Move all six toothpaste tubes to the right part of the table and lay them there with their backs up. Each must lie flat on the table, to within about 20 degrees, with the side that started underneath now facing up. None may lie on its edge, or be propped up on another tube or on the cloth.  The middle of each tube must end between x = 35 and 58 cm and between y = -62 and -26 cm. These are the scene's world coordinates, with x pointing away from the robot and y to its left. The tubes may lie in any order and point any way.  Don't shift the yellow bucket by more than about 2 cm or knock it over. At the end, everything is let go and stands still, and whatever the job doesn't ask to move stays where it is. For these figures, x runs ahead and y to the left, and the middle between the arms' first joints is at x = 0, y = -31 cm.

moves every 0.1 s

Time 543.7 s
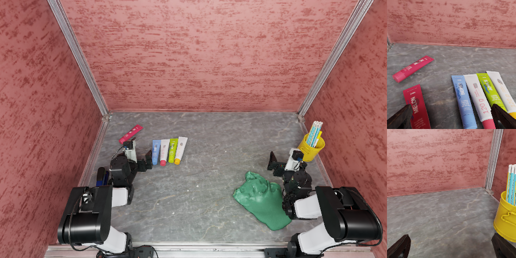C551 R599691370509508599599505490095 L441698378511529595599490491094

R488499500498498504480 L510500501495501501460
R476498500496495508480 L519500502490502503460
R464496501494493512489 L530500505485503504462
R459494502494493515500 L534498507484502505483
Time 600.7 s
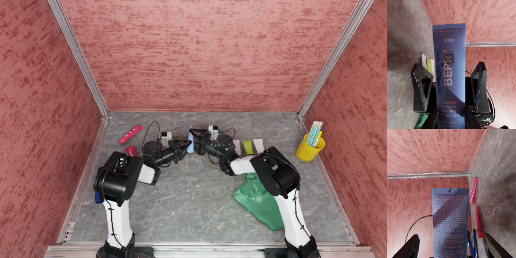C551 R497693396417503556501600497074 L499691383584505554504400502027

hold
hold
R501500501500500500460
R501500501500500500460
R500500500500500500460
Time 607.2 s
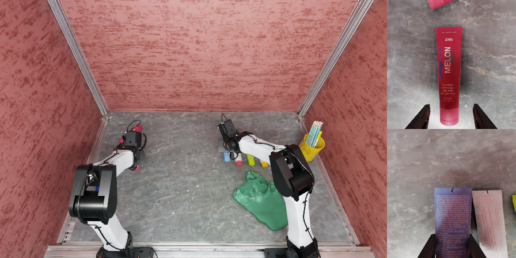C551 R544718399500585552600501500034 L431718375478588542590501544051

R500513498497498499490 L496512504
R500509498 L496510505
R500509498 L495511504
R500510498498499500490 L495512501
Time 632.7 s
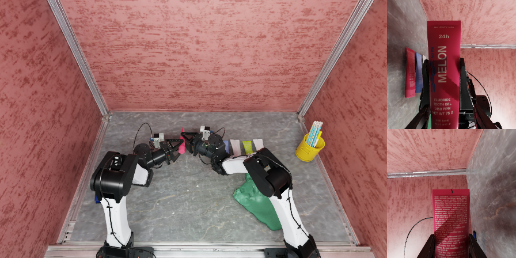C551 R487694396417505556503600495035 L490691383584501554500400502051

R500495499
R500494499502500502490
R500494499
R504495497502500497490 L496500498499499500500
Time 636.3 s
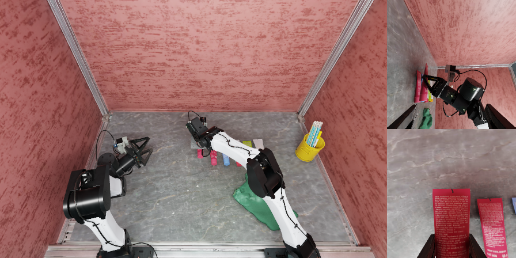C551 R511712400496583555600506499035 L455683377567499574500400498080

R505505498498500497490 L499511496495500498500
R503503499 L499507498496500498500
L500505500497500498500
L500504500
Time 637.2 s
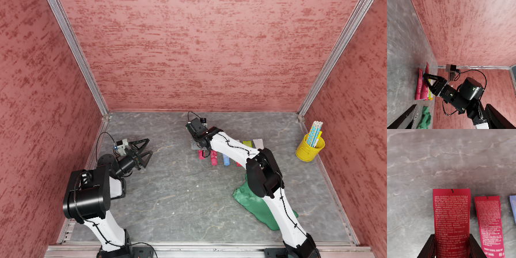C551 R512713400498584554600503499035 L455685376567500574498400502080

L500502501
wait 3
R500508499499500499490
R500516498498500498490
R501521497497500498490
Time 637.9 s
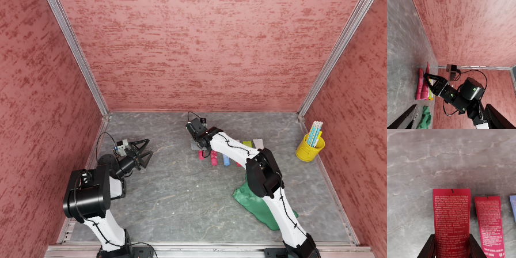C551 R512714399498585553600503499035 L455686376567500574498400502080

R502523498497500497490
R503522498497500497490
R503520498497500498490
R502518498497500498490
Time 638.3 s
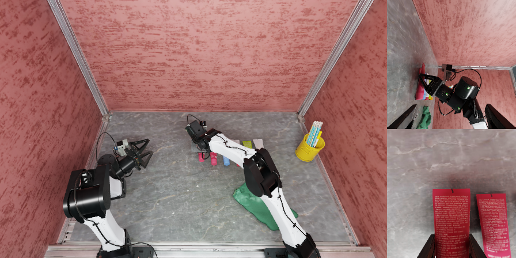C551 R512719399499586551600501499035 L455686376567500574498400502080

R502517497497499498490
R502518497497499498490
R502517497497499498490
R501516497497500498490
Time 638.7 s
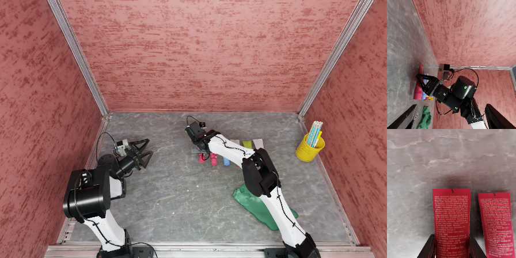C551 R512721399500586550600500500035 L455686376567500574498400502080

R501514497497500498490
R501511497
R501506498
R500503499
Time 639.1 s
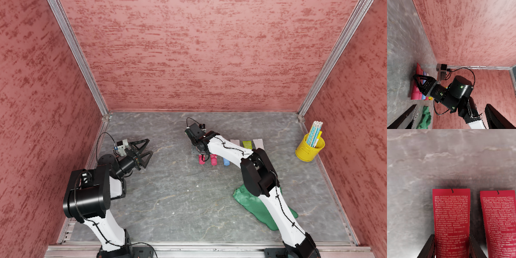C551 R513724398501587549600499500035 L455686376567500574498400502080

R500503499
R500503499
R501503499
R501502499
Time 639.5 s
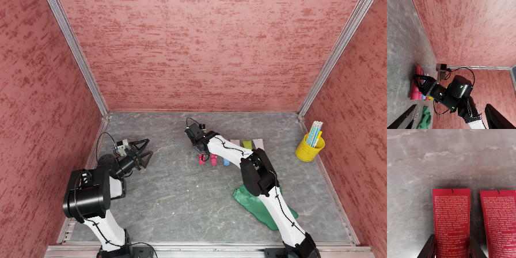C551 R513724398502587548600498500035 L455686376567500574498400502080

hold
hold
hold
hold
R500500500500500501514
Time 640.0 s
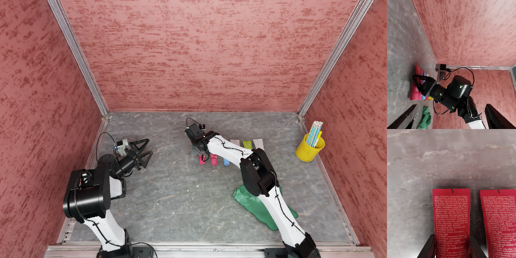C551 R513724398502588548600498500035 L455685376567500574498400502080

R500500500500500501513
R500500499500500501512
R499500499
hold
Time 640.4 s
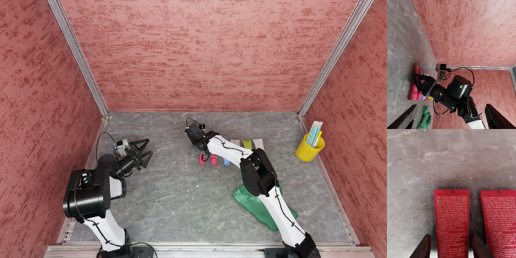C551 R513724398502587548600498500047 L455685376567500574498400502080

hold
R499483501503500502500
R497466503505500504500
R496443503509500507500
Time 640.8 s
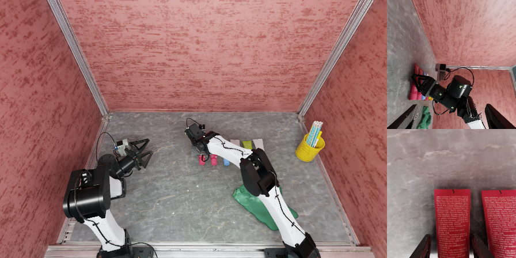C551 R512724398501587549600499500047 L455685376567500574498400502080

R495421504512500510500
R496429503511500509533
R496429495512500509533
R498438484510500508517
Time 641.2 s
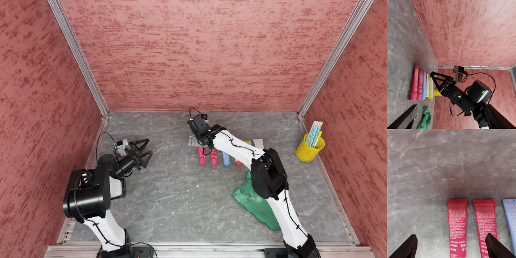C551 R512705399494582558600507500079 L455685376567500574498400502080

R500448470508500506500
R496447465509500507500
R496457476508501506500
R497469490507502504500
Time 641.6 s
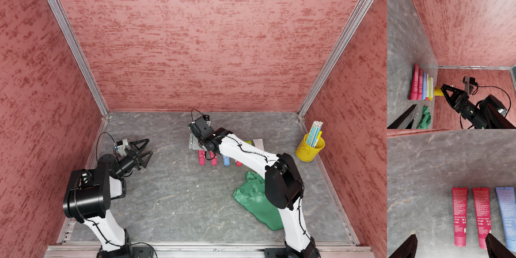C551 R511694389488579561599512503079 L455685376567500574498400502080

R500482501506503502500
R503491502504503500500
R504491502503502500500
R504491502503502500500
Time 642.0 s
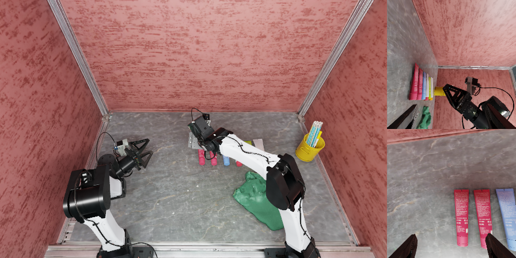C551 R510692389489577562599513502079 L455685376567500574498400502080

R503491501503501500500
R503492501
R501492501
R500492501
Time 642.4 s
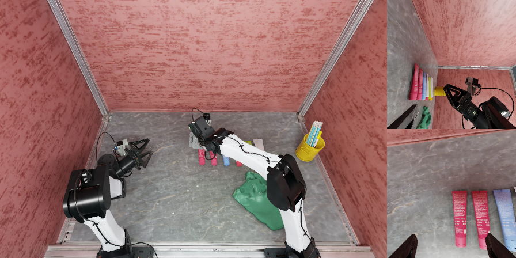C551 R511691389490576564599513501079 L455685376567500574498400502080

R499494501
R499497500
hold
hold
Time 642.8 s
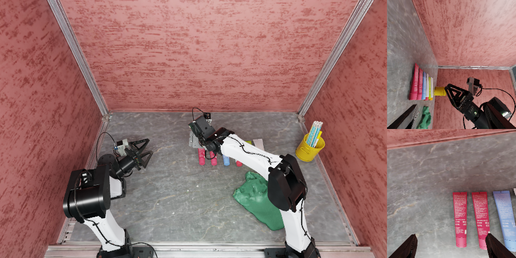C551 R511690389489576564599513501079 L455685376567500574498400502080

hold
hold
hold
hold
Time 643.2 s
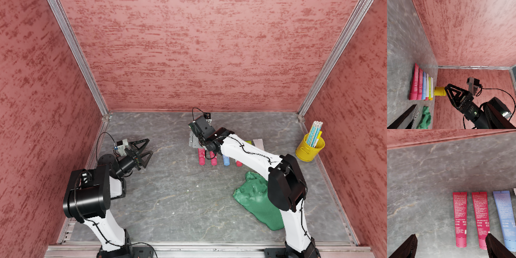C551 R511690389489576564599513501079 L455685376567500574498400502080

hold
hold
hold
hold
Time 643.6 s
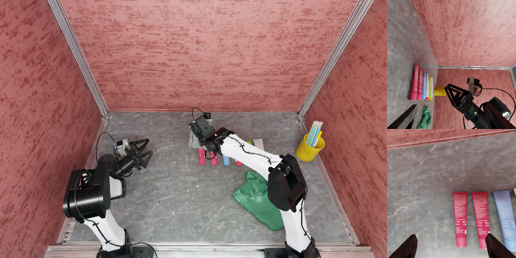C551 R511690389489576564599513501079 L455685376567500574498400502080

hold
hold
hold
hold
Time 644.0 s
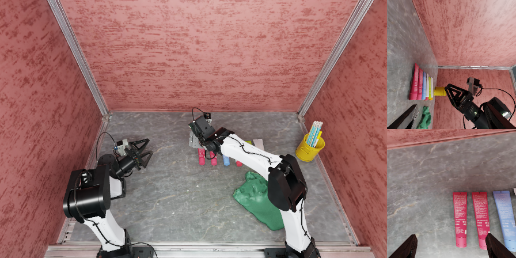C551 R511690389489576564599513501079 L455685376567500574498400502080

done
